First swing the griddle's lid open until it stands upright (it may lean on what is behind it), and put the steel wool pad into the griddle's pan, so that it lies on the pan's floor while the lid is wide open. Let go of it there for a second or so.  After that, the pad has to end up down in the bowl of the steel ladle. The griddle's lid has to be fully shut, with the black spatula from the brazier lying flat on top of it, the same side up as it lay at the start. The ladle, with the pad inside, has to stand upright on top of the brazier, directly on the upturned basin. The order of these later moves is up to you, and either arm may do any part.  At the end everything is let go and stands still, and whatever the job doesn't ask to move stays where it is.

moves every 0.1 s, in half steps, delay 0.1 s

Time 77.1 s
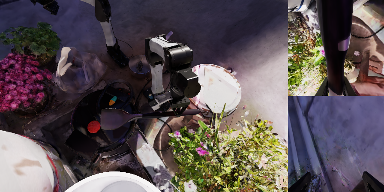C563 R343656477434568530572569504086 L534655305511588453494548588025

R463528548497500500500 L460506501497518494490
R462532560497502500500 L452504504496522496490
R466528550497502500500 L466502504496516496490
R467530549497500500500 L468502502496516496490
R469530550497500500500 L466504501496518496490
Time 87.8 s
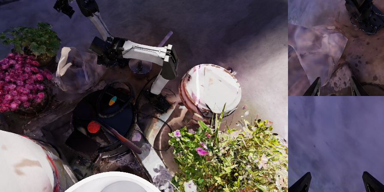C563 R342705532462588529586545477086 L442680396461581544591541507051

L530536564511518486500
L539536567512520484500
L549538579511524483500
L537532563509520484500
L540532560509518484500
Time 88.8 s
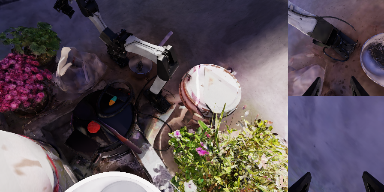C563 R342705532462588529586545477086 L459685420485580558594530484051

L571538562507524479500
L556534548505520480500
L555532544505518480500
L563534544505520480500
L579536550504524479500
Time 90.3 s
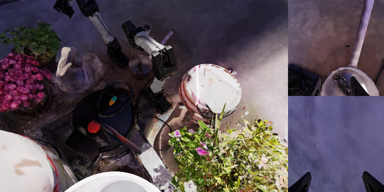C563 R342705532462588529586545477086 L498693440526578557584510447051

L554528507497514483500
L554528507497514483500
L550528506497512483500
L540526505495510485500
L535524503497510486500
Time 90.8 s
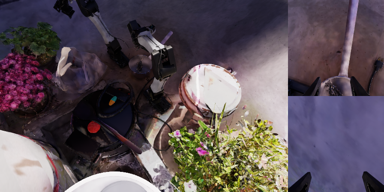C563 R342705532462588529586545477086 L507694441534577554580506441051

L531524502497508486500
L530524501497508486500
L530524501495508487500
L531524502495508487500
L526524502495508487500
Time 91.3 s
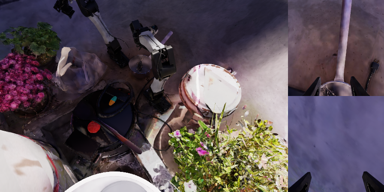C563 R342705532462588529586545477086 L511695442538576552578504438051

L518524501497506489500
L511522500497504489500
L511520500497504489500
L513520498497504489500
L511522500497504492500
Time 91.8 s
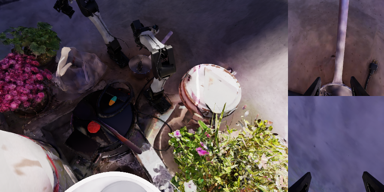C563 R342705532462588529586545477086 L513695442540576552577502437051

L508518497497502492500
L506510500
hold
hold
hold
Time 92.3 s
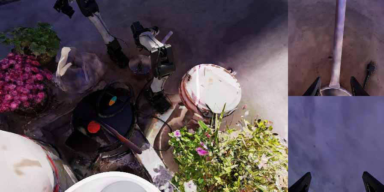C563 R342705532462588529586545477086 L514697442544575550576499435051

hold
hold
L500526503504504496500
L502550507512508490500
L506570508517510485500
L505570515525512485500
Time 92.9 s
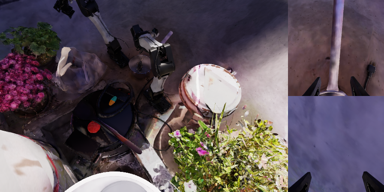C563 R342705532462588529586545477086 L515704441548573549575495434051

L503544523528512491500
L502526527527510495500
L501514528523508499500
L502516524518506501500
L503522520513504501500
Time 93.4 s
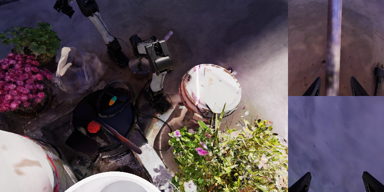C563 R342705532462588529586545477086 L517715443555564553572495431051

L506524517510504501500
L503514514509502503460
L503502511507502501460
L502496507504502501467
L503496506503502500476
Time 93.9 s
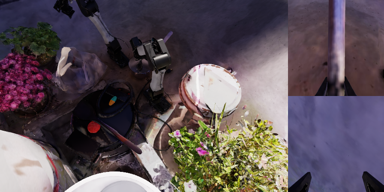C563 R342705532462588529586545477086 L517719444555563555572498430025

L503496506503502500476
L503496506503502500476
L500478508
L497458511
L493438513
L489420517
L488412516
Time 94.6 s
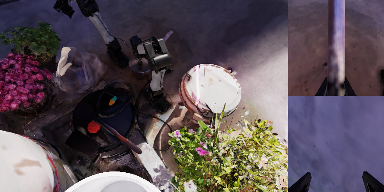C563 R342705532462588529586545477086 L516716445556563554572496430025

L490410510
L494426503
L499444499506502503490
L498460496
L497464497506500503490
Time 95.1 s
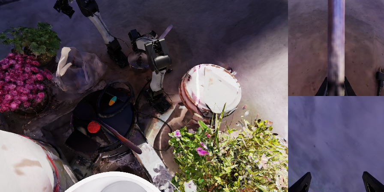C563 R342705532462588529586545477086 L516708447557563553571495430025

L494462503509500503490
L494462506510500504490
L493464507510500504490
L494476506509500503490
L496490502
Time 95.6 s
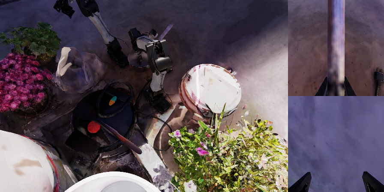C563 R342705532462588529586545477086 L516704447556563554571498430025

hold
hold
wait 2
L475484503500490500490
L446464507499478501490
L411436507499464501490
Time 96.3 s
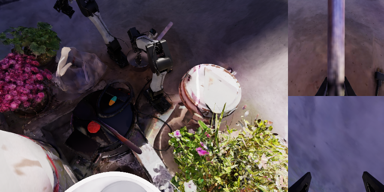C563 R342705532462588529586545477086 L513703447555562556572498431025

L391416504499454501490
L384412492497448500490
L385416479493444499490
L387424465490444499490
L390424456489442497490
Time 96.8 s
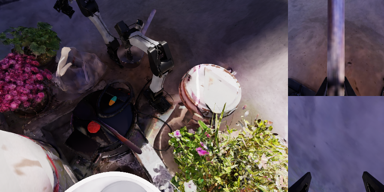C563 R342705532462588529586545477086 L491685448536559572589501455025

L394426446491442497490
L398426439491442497490
L403430428491442497490
L406432422491440497490
L420446421491446497490
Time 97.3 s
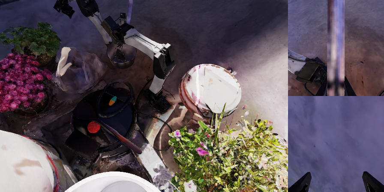C563 R342705532462588529586545477086 L470668437509559580599500489025

L434460424491452497490
L444468431491456497490
L447472431491458497490
L447470428493456499490
L449470426494458500490
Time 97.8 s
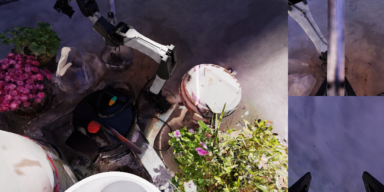C563 R342705532462588529586545477086 L458658423488560579599498517025

L453470422494458500490
L457470420494458500490
L460472420494458500490
L464472419494458500490
L467470416496456502490
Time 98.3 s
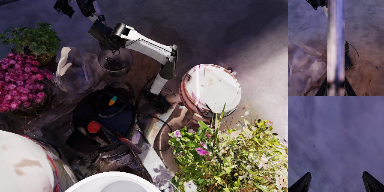C563 R342705532462588529586545477086 L450651408470561574592497540025

L470472419496458502490
L474470417496458502490
L477470414496456502490
L477472417496458502490
L482474414497456503490
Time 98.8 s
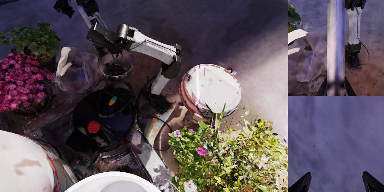C563 R342705532462588529586545477086 L446644392452560564579497561025

L484474413497456503490
L485476417497458503490
L488478414496458502490
L489482410494456500490
L491488414494458500490
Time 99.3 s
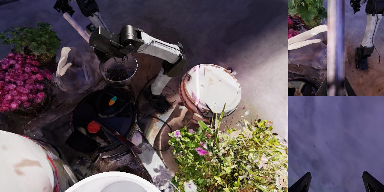C563 R342705532462588529586545477086 L445639377437558551562498578025

L495494412494458497490
L499498408496456496490
L499500414496460496490
L503502412493458496490
L509502409493456496490
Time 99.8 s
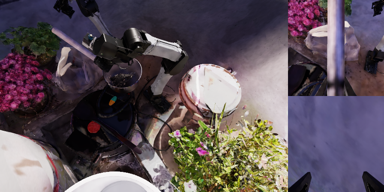C563 R342705532462588529586545477086 L446637361428560535541497591025

L509500415493458496490
L515498412494456497490
L520496409494456497490
L519498416494458497490
L525498416494458497490
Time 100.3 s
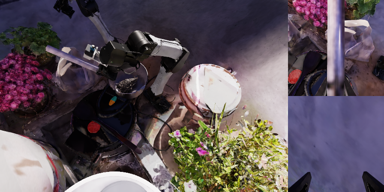C563 R342705532462588529586545477086 L450637346423561516517496598025

L530498416494456497490
L529498423494458497490
L535496423494458497490
L540494420494454497490
L536496424496458496490
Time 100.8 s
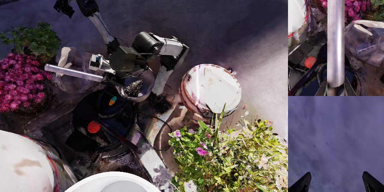C563 R342705532462588529586545477086 L457636333421562497494497600025

L542496427496458496490
L550496427496454496490
L545500432496458496490
L552498436496458496490
L559496435497454497490
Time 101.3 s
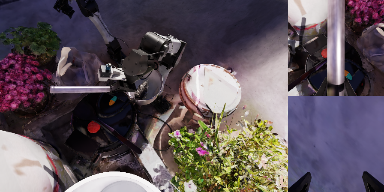C563 R342705532462588529586545477086 L466635322425562478470497595025

L552498439497458497490
L557498443496458496490
L565498443496454496490
L557500446497460494490
L564498447497456494490
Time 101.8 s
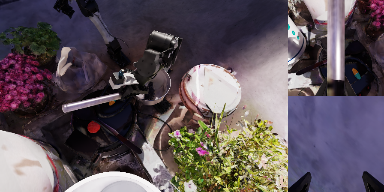C563 R342705532462588529586545477086 L478634314433562460447497585025

L571498449498454496490
L560500455498460496490
L568498460498456496490
L575498461498454496490
L564498464497460494490
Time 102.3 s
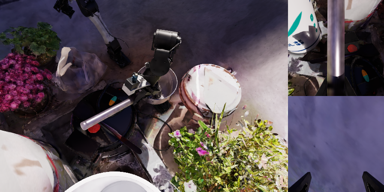C563 R342705532462588529586545477086 L489633309444562446429497570025

L569498469497456494490
L576496470498454496490
L597494471498442496490
L603492473497440494490
L599488483496440496490
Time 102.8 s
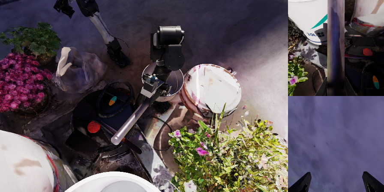C563 R342705532462588529586545477086 L503632306461562431412497547025

L599484489494440494490
L596476495491440495490
L596470500489440495490
L594468506487440493490
L592464510486440492490
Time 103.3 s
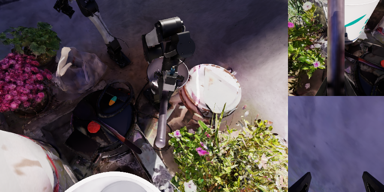C563 R342705532462588529586545477086 L519627308488558419401499514025

L587462516486442492490
L588458520483440492490
L587460522484438493490
L587460525484438493490
L590456527484438491490
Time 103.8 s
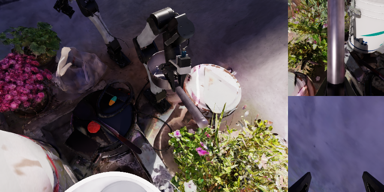C563 R342705532462588529586545477086 L530621315518550415402501480025

L594456532484434491490
L598466527490436493490
L604474524493438496490
L618490515500440500490
L625508505507446504490
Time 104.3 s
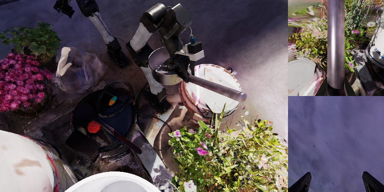C563 R342705532462588529586545477086 L542616323548544424415501447025

L616518494510458507490
L619524491512464508490
L619528494512468508490
L623530493513470507490
L602524489510480504490
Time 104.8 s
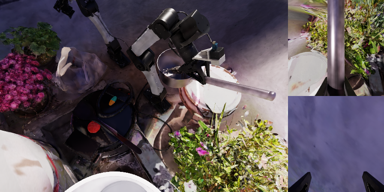C563 R342705532462588529586545477086 L558621324558554440429498429025

L601522486508486500490
L606520490508488497490
L613522489508490497490
L597516488507494496490
L590514486504498496490
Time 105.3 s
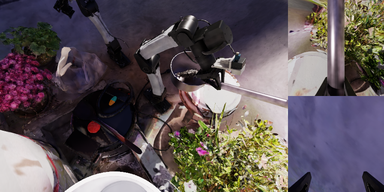C563 R342705532462588529586545477086 L574628323558563448435497424025

L582512489503500494490
L576512492501500493490
L571510493503500491490
L563510491503500491490
L559508493503498491490
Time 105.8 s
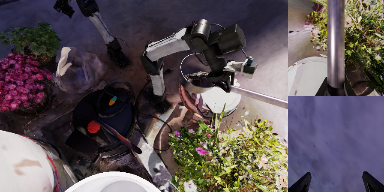C563 R342705532462588529586545477086 L583631322556564448434496425025

L556508493501498493490
L555508494503496494490
L556510496503496494490
L555510497503496494490
L549506497503496494490
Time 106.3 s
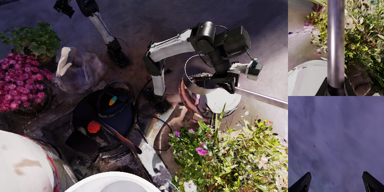C563 R342705532462588529586545477086 L587632321556564447434496425025

L542504499501496493490
L538504498503496494490
L535502498503496491490
L534502499504496493490
L534502499503496494490
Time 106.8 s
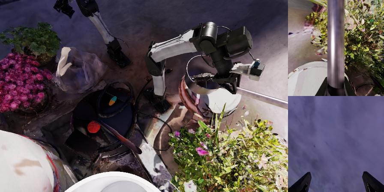C563 R342705532462588529586545477086 L589632321556564447433496426025

L531504499503496494490
L524504501503496494490
L514502502501496496490
L507498504
L500496503
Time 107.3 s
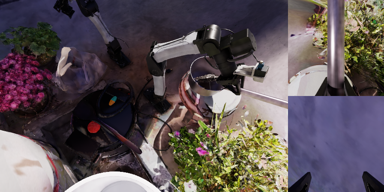C563 R342705532462588529586545477086 L593633320558563448434498425025

L497498503
L496498502
L496498502
L496498502
L496500502
L496498502
L496498502
L496498502
L496498502
L524508501500502500490
L551516502500506500490
L576526501499510499490
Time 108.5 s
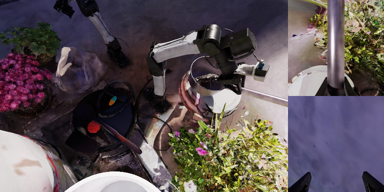C563 R342705532462588529586545477086 L594633322559563449435499424025

L593532495498514496490
L572522488497514494490
L549516486496514493490
L534514485496514493490
L525522488496512496490
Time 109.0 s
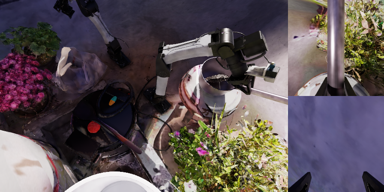C563 R342705532462588529586545477086 L607638324558563448434500425025

L521528490497510497490
L514532488497508497490
L507526490497508494490
L501508490496506493529
L498496490496506493529
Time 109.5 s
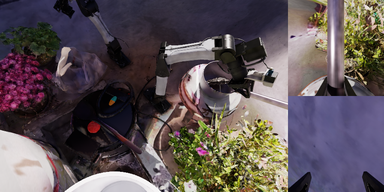C563 R342705532462588529586545477086 L610645323557563447432499427026

L501500490497506497524
L500512492500506503500
L497518492500506506500
L497518492499504507500
L494500497499504507500
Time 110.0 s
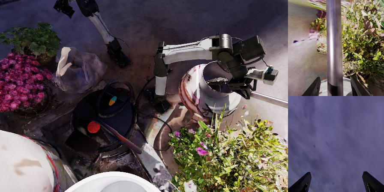C563 R342705532462588529586545477086 L610642323559559445431502427052

L492478503500502506500
L489458506
L486450512
L481458512502502510500
L479466513502502513500
